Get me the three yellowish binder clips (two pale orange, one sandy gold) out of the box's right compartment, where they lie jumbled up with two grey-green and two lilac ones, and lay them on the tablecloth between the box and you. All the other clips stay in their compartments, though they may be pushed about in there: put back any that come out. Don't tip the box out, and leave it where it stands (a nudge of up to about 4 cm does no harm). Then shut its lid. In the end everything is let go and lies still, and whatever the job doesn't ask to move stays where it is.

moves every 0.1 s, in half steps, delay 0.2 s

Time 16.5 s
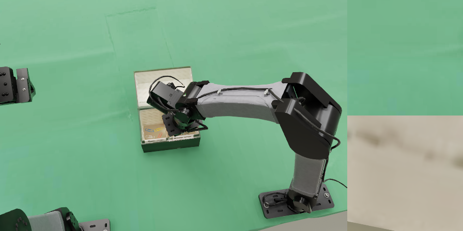C561 R503689347494595530593495536027 L410624334493590543598498519092

R508508497498500497495
R509502496498500497507
R509496496
R506474498500500500500
R501452502502500503500
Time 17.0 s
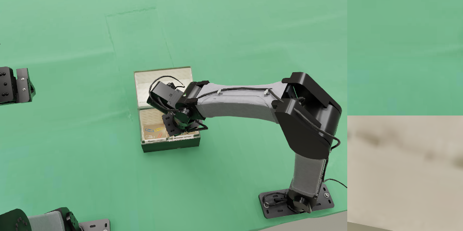C561 R503689347494595530593495536027 L410624334493590543598498519092

R503436501
R503420501501502504500
R503400491501500504500
R501384483501498504500
R503382476
R509390474503500505500
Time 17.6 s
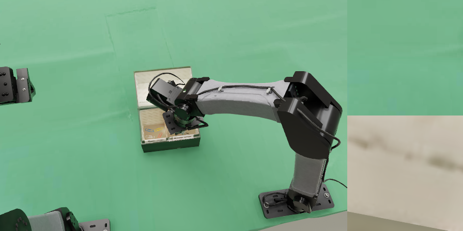C561 R504686347496596529593493536027 L410624334493590543598498519092

R509414474
R507434478501500502500
R503444486
R499444491504498507500
R496446491504498507500
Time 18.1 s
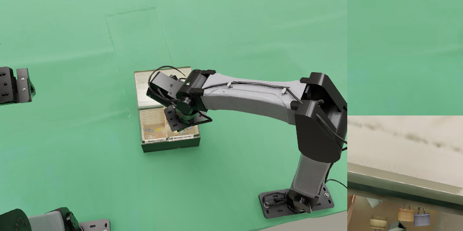C561 R506678345498596528593492535027 L410624334493590543598498519092

R494448492504498507500
R494448492504498507500
R494446492506498508500
R494446492506498508500
R494446492506498508500
R494448492506498508500
R493446493506498508500
R494450494506498508500
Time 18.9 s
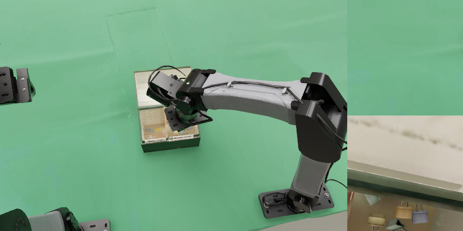C561 R506677344498596528593492535027 L410624334493590543598498519092

R493454497504498507500
R495456496504498507500
R495458496504498507500
R495458496504498507500
R495458496504498507500
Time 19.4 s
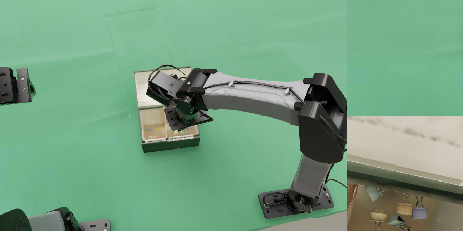C561 R506676344498596528593492535027 L410624334493590543598498519092

R495458496504498507500
R493458497504498507500
R493458497504498507500
R494464499504498507500
R498472497503498505500
R498476497
R498476497
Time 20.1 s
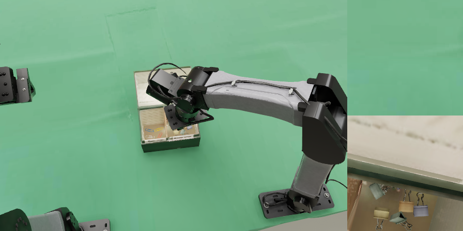C561 R506674344497596528593493535027 L410624334493590543598498519092

R498476497
R498476497
R499462491506498506500
R498450487507498507500
R510458464508500504500
R522474447504502499500
R523486427505502497500
R525498416503504493500
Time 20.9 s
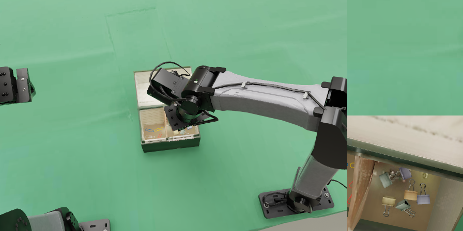C561 R505667340492595531593496537027 L410624334493590543598498519092

R522504432503506493500
R510522440503508491500
R501540444505508489500
R494554441506506487500
R483566442505506489500
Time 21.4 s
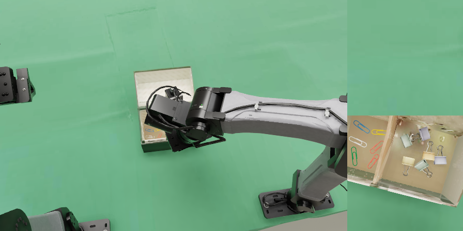C561 R505664325490594533592496538027 L410624334493590543598498519092

R474576450506508494500
R467574457506510498500
R466580460506508501500
R464586461507508503500
R473584467507508500500
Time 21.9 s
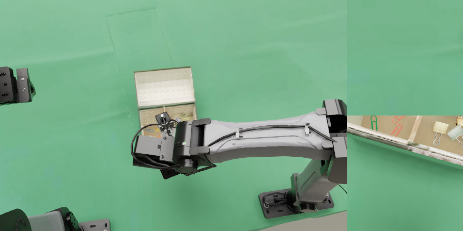C561 R499671312491593535592494539027 L410624334493590543598498519092

R477590470507508500500
R479592473507506500500
R487578484506506498500
R493574493505504497500
R498572501505504497500
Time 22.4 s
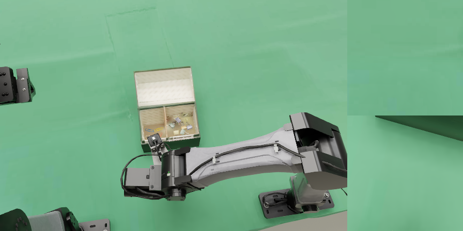C561 R493683303489592537593496537027 L410624334493590543598498519092

R503564505505504497500
R507564503504502495500
R507560503504502495500
R509558503504502495500
R511558505506502494500
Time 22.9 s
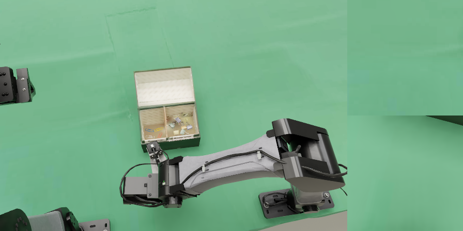C561 R492689302489592537593497536027 L410624334493590543598498519092

R512554504504502492500
R511552505504500492500
R513550506503500493500
R515548504504500492500
R515544504504500492500
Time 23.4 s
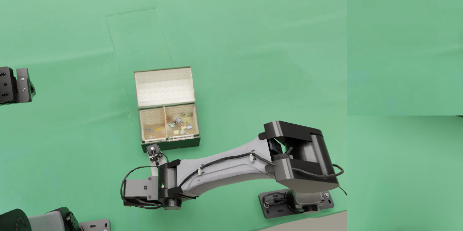C561 R491693302488592538593498536027 L410624334493590543598498519092

R515540504504500492500
R513530506503500493500
R512520507503502493500
R512520507503502493500
R512520507503502493500
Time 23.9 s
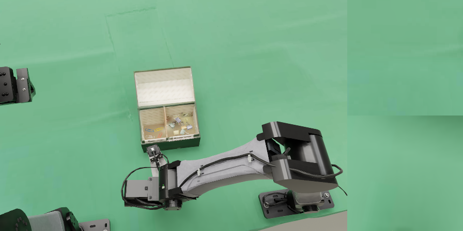C561 R491694302488592538593498535027 L410624334493590543598498519092

R512520507503502493500
R512520507503502493500
R512520507503502493500
R511520505503502493500
R512520507503502493500
R511518505501500494500
R509516506501500494500
R511516505501500494500
R511516505501500494500
R509516503501500494500
R511516505501500494500
R511516505501500494500
R511516505501500494500
R511516505501500494500
R511516505501500494500
R509516503501500494500
R508514502
R506510501
R504506502
R504504502
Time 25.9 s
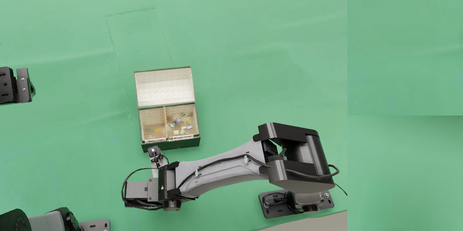C561 R492696302490592538594496535027 L410624334493590543598498519092

R504504502
R501504502
R501504502
R504512502502498496514
R507522503504496495510
R507520503502496496500
R504514502
R505498504
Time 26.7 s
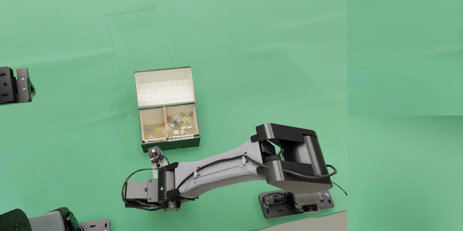C561 R493697302491592538593495535038 L410624334493590543598498519092

R508486502
R501458502500496500500
R494430502501498504500
R502400511493498504500
R502374518486500507500
R519362543481506508500
R536366558477508506500
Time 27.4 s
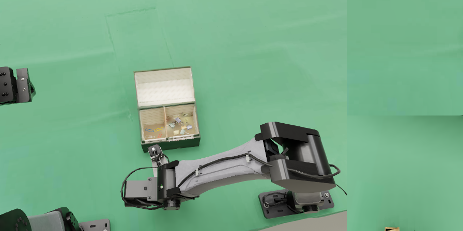C561 R493692303492592538594494535037 L410624334493590543598498519092

R550394560477506501500
R552414552476504499500
R544430540475500502500
R541450540476502504500
R537464540477502506500
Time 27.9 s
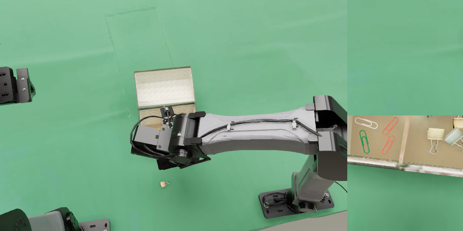C561 R500674319493595531597499524037 L410624334493590543598498519092

R532472537478502507500
R523476523483498507500
R514478514485496510500
R508478509488496511500
R506480508488496511500
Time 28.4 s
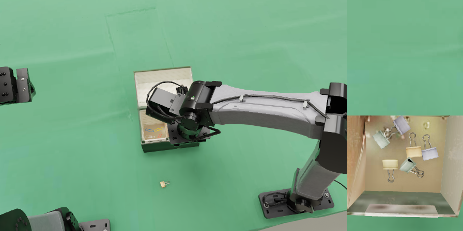C561 R508672330497597522599500516037 L410624334493590543598498519092

R506480508491498511500
R502482506491496511500
R501482504492496510500
R498482501492496510500
R497482502494498509500
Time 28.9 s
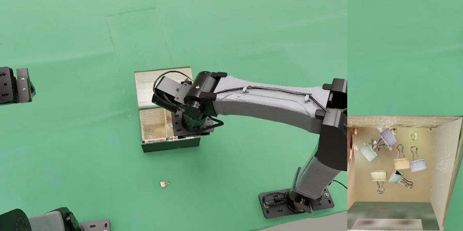C561 R510672334496598519599501513037 L410624334493590543598498519092

R498484504494498509500
R496482501494496509500
R493482497496496508500
R490482492497494509500
R490482492497494509500
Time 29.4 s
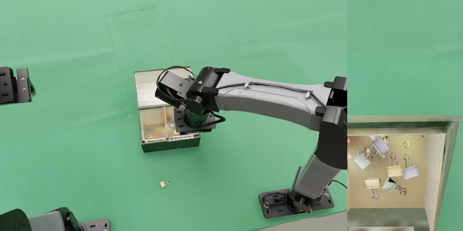C561 R511672336497598518599501511037 L410624334493590543598498519092

R490482492497494509500
R490482492496494508500
R490482492497494509500
R490482492497494509500
R490484492497494509500
R490482492497494509500
R490482492497494509500
R490484492496494508500
R490482492497494509500
R490482492497494509500
R490482492497496509500
R490482492497496509500
R490482492497494509500
R490482492497494509500
R490484492497496509500
R490482492497496509500
R490482492497494509500
R489482491497494509500
R490482492497496509500
R490482492497496509500
R490482492497496509500
R482470491492492513500
R476456489489490517500
R466474503489492512500
R462498518488494503500
R454528528492496503500
R452550532493496504500
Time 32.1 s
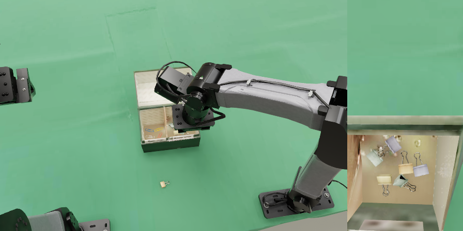C561 R508670337492598516599506513037 L410624334493590543598498519092

R469562518495496503500
R476560511497496507500
R483546504497496507500
R488546501496496505500
R485544503496496505500
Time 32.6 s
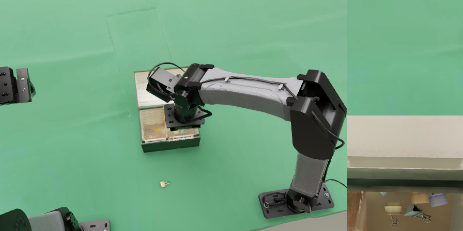C561 R505680341495599513599503513037 L410624334493590543598498519092

R486542504496496505500
R489540502496498505500
R491532501496498505500
R491524501496498505500
R489520502496496505500
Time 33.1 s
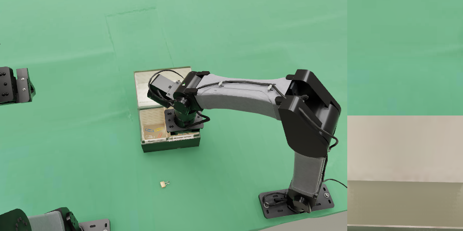C561 R505686341496599513599503513037 L410624334493590543598498519092

R491522501496496505500
R494524499495496503500
R493524497495498503500
R493524497495498503500
R493526497495498503500
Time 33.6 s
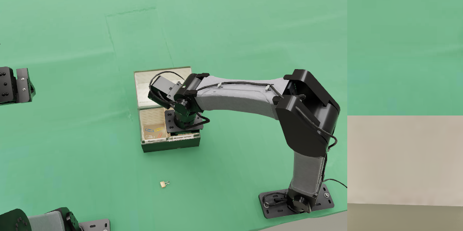C561 R504688342495599513599504514037 L410624334493590543598498519092

R493528497495498503500
R496530498495498503500
R496530498495498503500
R494530499495498503500
R499520503499500503500
R503510508503502501500
R503510508
R502510506
R502510506
R502510506
R503510508
R502510506
R503510508
R502510506
R502510506503502501495
R503510508503502501495
R502510506503502501494
R499510506501502502494
R499510506501502502494
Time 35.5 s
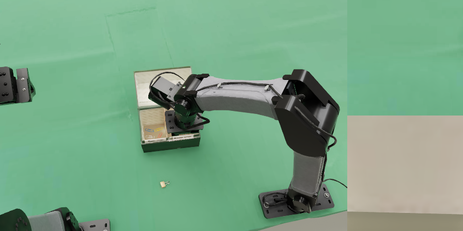C561 R505688342495599514599503513032 L410624334493590543598498519092

R498510504501500504494
R498510504499500503494
R498510504499502503494
R501510502499502503494
R501510502500502500494
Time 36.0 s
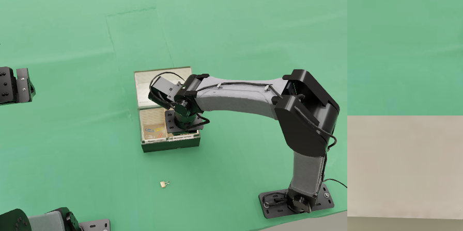C561 R505689342495599515599503513021 L410624334493590543598498519092

R504510502500500500494
R506510501499500498494
R506510501499502498495
R507510500499502498495
R506510501499502498495
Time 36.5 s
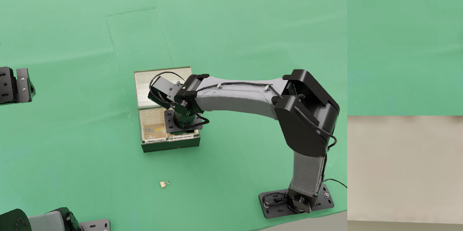C561 R504688343494599515599504513010 L410624334493590543598498519092

R506510501499500498495
R506512501
R504512499
R504512499
R506512498
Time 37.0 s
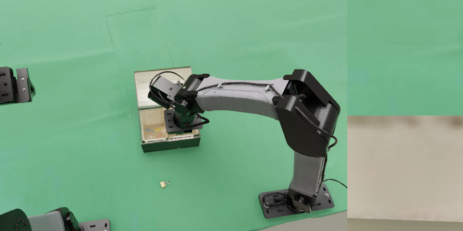C561 R504688343493599516599505513000 L410624334493590543598498519092

R506506498497502499507
R508500497
R504482499
R504464502501500502500
R504452502
R502440503
R498422508503504505500
R499412510504506507500
R503430501499506496500
R509454489497508485500
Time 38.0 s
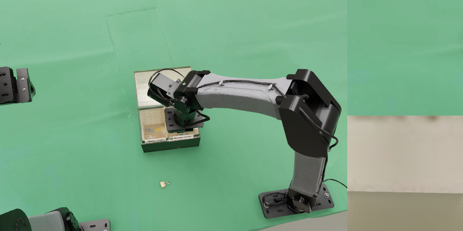C561 R504684343495599515599503513000 L410624334493590543598498519092

R518472483494512473500
R529490478489518462500
R535502474486520454500
R543502474485522452500
R542504477488520457500
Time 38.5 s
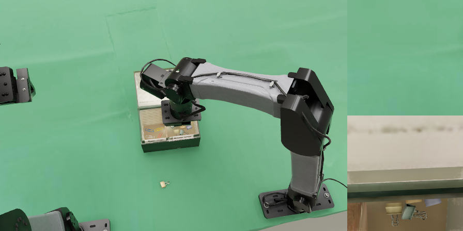C561 R504677343504599513600495508000 L410624334493590543598498519092

R539508479490516463500
R528524484492512474500
R517536489496508483500
R510532493498504489500
R508532494500502493500
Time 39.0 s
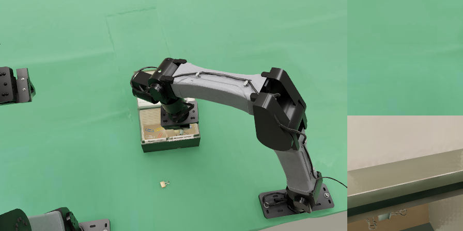C561 R508681341524597505597476499000 L410624334493590543598498519092

R505534497500502493500
R503536498501502494500
R502532499
R505528497
R503524498
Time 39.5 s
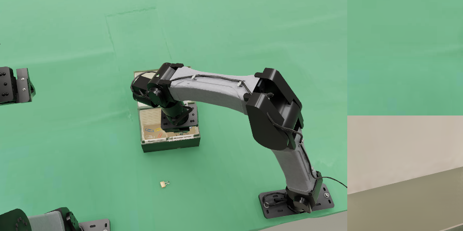C561 R508685340525597504597475499000 L410624334493590543598498519092

R505522497500502493500
R505518497500502493500
R509504499499502496500
R511490502
R510490501
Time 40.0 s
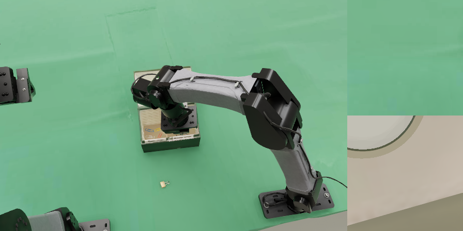C561 R508687340525597504597475498000 L410624334493590543598498519092

R510490501
R509490499
R509490499
R509490499
R509490499
R507490500
R507490500
R506490498
R504492499
R503492501
R503492501
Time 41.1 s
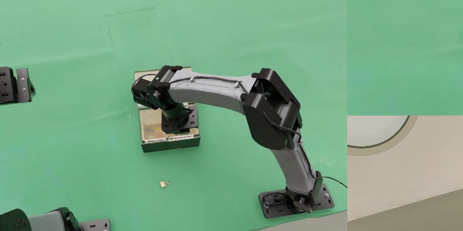C561 R509687340527596504596473498000 L410624334493590543598498519092

R503492501
R503492501
R503492501
R503492501
R501492502
R498492501
R497494502
R497494502
R497494502
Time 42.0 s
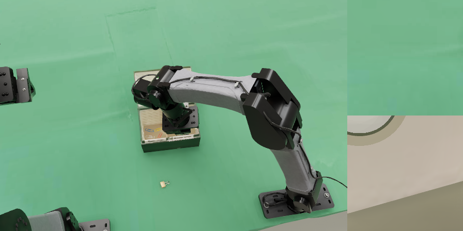C561 R510686340528596504596472499000 L410624334493590543598498519092

R497494502
R497494502
R497494502
R497494502
R497494502499502503520
R497494502499502503520
R498496501499502503511
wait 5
R499492498
R501486497
R501472497
R498460497501502504500
R494444494500502507500
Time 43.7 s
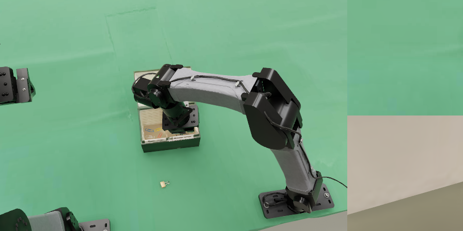C561 R510686340528596504596472498020 L410624334493590543598498519092

R494434492497504507500
R495432489495498511500
R496436486494492513500
R492462484498486518500
R484482487502482525500
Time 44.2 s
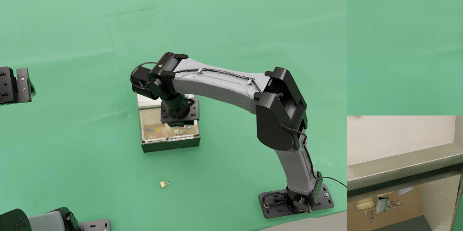C561 R508675341523597506597477497020 L410624334493590543598498519092

R481502489504480524500
R472512494506478530500
R462514501510474537500
R460512505512470543500
R455506508516470545500
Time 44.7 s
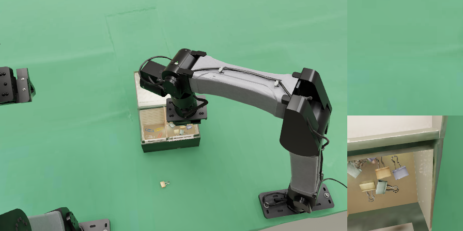C561 R510670339512599510599488502020 L410624334493590543598498519092

R451504513514470543500
R451506516514472539500
R457510514512478528500
R461512514509484521500
R465508509506488516500
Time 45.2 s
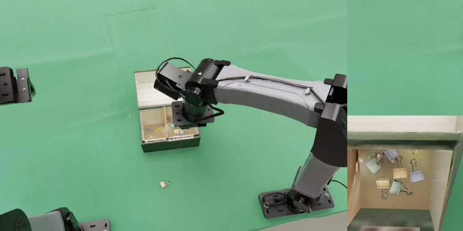C561 R509670339493598517599505514020 L410624334493590543598498519092

R468508507504490514500
R474508505502490511500
R476508504502490511500
R478508503502490511500
R478508503502492511500
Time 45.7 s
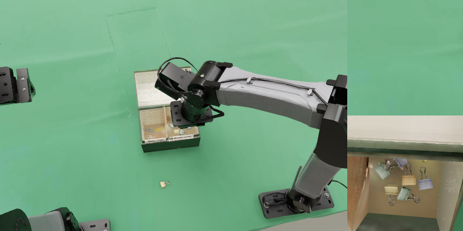C561 R508670340489598519598508517020 L410624334493590543598498519092

R478508503501492509500
R476506504502492511500
R476506504502492511500
R476506504502492511500
R478506503502492511500
R478506503502492511500
R479504502501494509500
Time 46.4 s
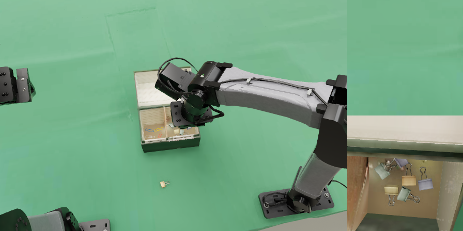C561 R507671340489598519598508518020 L410624334493590543598498519092

R479502502501494509500
R481502503501494509500
R481502503501494509500
R481502503501494509500
R481502503501494509500
R481502503503496508500
R485502503502496506500
R488502501501496504500
